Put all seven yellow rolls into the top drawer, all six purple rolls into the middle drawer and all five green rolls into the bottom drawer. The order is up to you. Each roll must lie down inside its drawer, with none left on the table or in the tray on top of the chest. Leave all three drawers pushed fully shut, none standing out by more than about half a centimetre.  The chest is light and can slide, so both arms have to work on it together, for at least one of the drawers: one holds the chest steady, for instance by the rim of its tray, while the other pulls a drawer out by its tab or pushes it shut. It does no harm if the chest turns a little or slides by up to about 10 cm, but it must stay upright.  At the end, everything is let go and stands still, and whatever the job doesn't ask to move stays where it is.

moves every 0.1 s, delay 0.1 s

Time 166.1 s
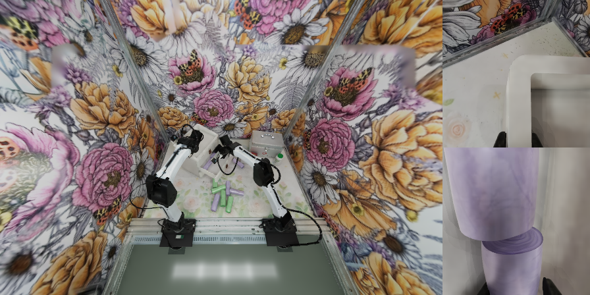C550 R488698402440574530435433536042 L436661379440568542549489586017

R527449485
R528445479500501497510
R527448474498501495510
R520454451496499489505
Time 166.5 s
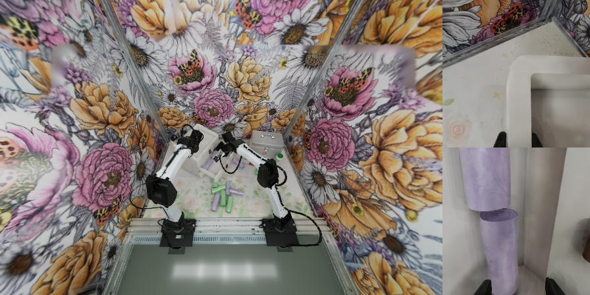C550 R493685398441575530434434536049 L436661379440568542549489586017

R514455431494498484500
R509464411493496480500
R505471399493495477500
R510491398492496475500
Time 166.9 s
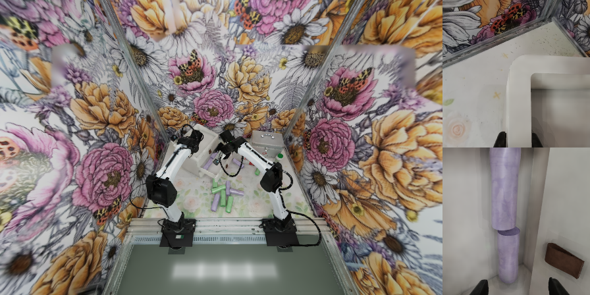C550 R493674379449582523425443535051 L436661379440568542549489586017

R516509403491498472500
R520528410490499471500
R521539414490499470500
R520547420490499471500
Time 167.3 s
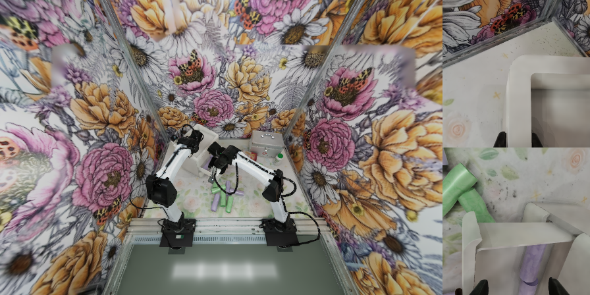C550 R489677347467594512411465530051 L436661379440568542549489586017

R519549425492499474500
R518552437493500477500
R518556447494500479500
R515548465496501483500
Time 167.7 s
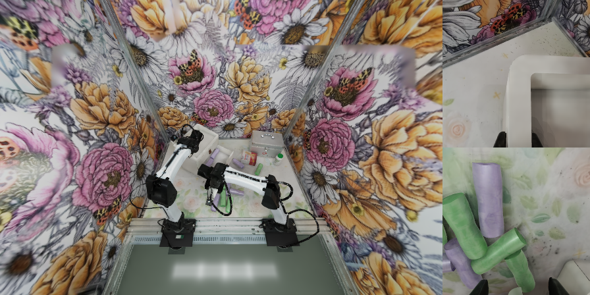C550 R490692322488599501404488525051 L436661379440568542549489586017

R512543478497502487500
R511527491499503491500
R511514497500503494500
R510505499501502495500
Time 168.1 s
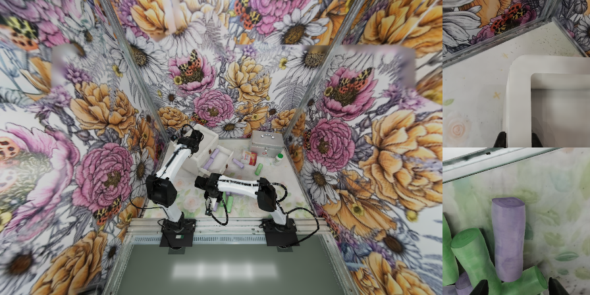C550 R491704315498600497403498525051 L436661379440568542549489586017

R512504499501501495500
R513504499500501494500
R513504499500501494500
R512502499500501494500
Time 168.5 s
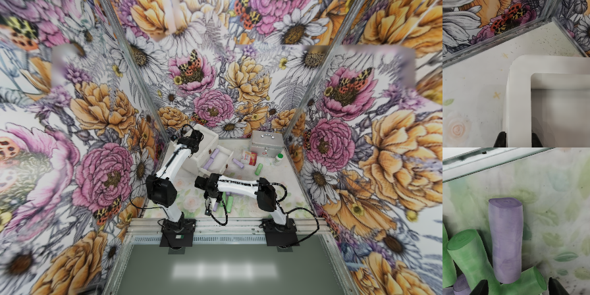C550 R490704315497600497403498526051 L436661379440568542549489586017

R511502498500501495500
R509502498500500496500
R505501499
R502499499
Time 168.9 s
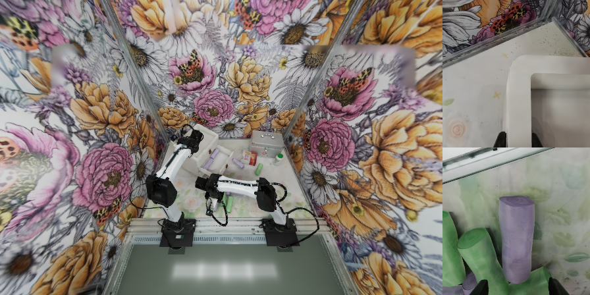C550 R493705315502600497404502526051 L436661379440568542549489586017

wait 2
R498499500
R498499500
R498499501
R498499501
R498499500
R498499500
R498499501
R497515501500499501500
R496531502500497501500
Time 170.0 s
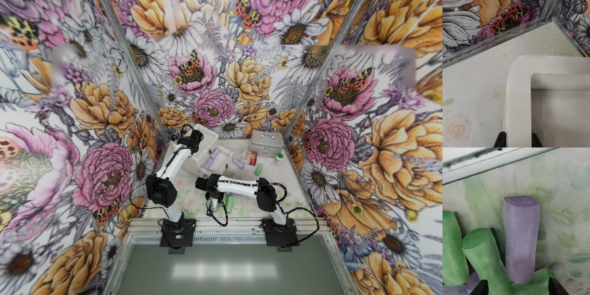C550 R494705314503600497404503526051 L436661379440568542549489586017

R497544502
R496551502
R494543503
R493533503501499503500
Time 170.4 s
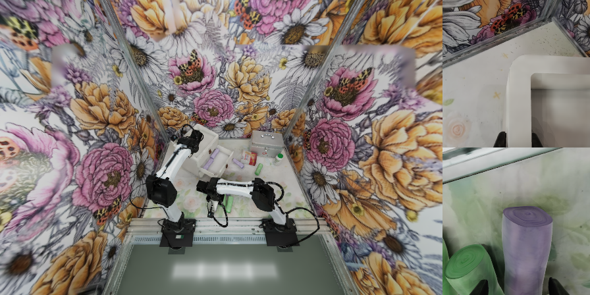C550 R494717314504600497403505525051 L436661379440568542549489586017

R493523503501499504500
R495519502501499503500
R496514501
R498511501
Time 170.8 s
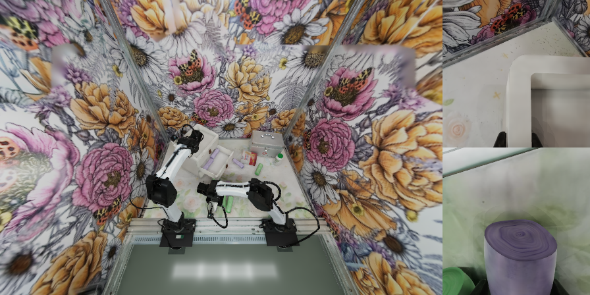C550 R493723315502600498403502525051 L436661379440568542549489586017

R500509500
R501509499
R502508499499499499460
R503507499499499499460
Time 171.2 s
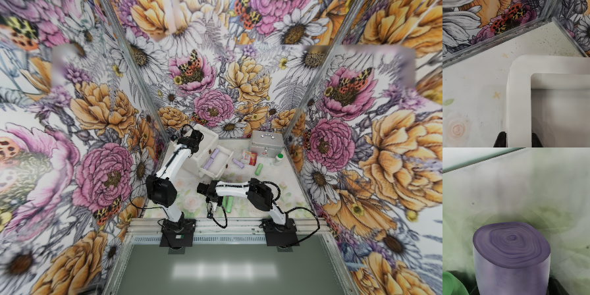C550 R492723315500600498403501525042 L436661379440568542549489586017

R503505499499499499477
R503503499499499499486
R503500499499499499486
R503498499499499499486
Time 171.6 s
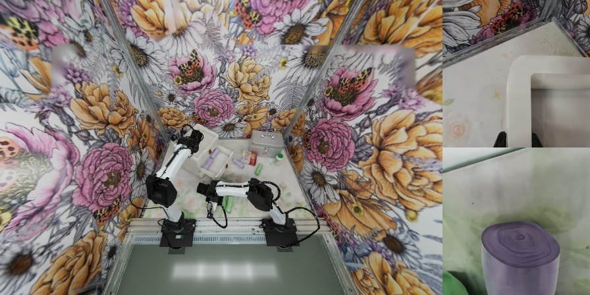C550 R492723315500600498403501524025 L436661379440568542549489586017

R503487499
R503476499
R506462502500500500490
R508452504501501503490
R521438515503502506490
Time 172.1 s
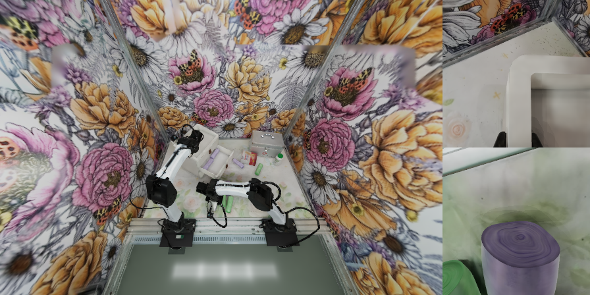C550 R493719315502600498403503524025 L436661379440568542549489586017

R531427525505504510490
R537424540506506512490
R542429549507507512490
R537439557507506512490
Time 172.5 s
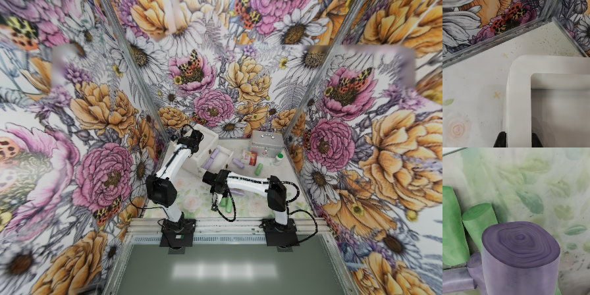C550 R500698323490599503405490529025 L436661379440568542549489586017

R531446561507505512490
R519451568507505514490
R509452573507504517490
R498461576507503518490
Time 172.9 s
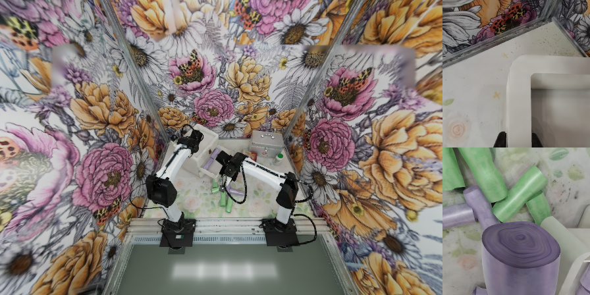C550 R509681344479597512410476538025 L436661379440568542549489586017

R490474579505502518490
R480493579504502516490
R473500580504502517490
R469504573504501516490
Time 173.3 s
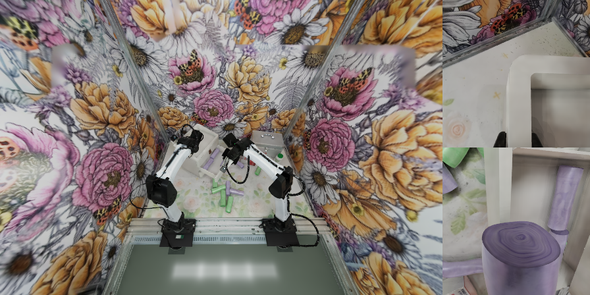C550 R509673367467592519417462541025 L436661379440568542549489586017

R468505567505501516490
R473507551504501513490
R479509537503500511490
R487504522502500508490
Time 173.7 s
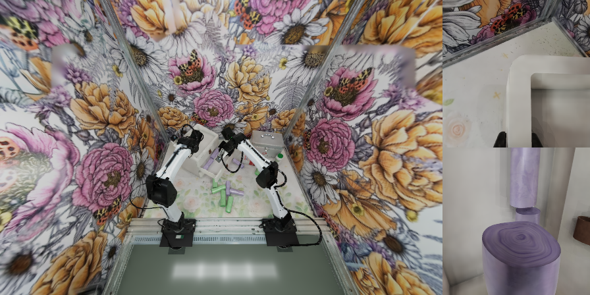C550 R500679389457587523424451542025 L436661379440568542549489586017

R492497514502500507490
R495492511503500506490
R496491510503501506490
R497492510503501505490
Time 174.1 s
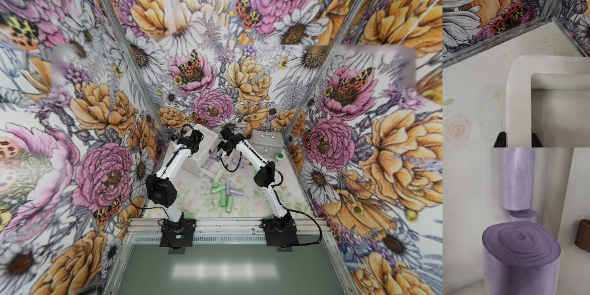C550 R498681391455586523425449542025 L436661379440568542549489586017

R498492510503501505490
R499494508502501504490
R499495506501501503490
R499497502
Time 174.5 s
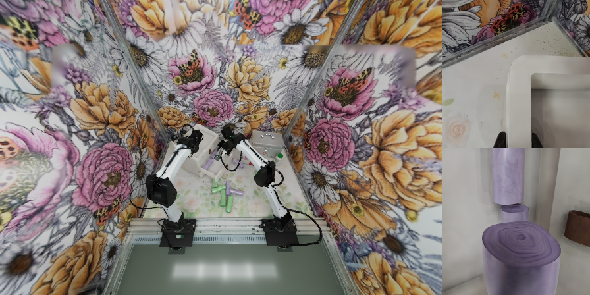C550 R497680394452584525427446541025 L436661379440568542549489586017

R499498500
hold
hold
hold
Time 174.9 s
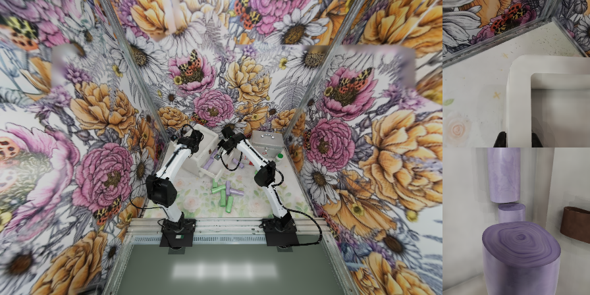C550 R497679394451584525428445542025 L436661379440568543549489586017

hold
hold
hold
R500502499
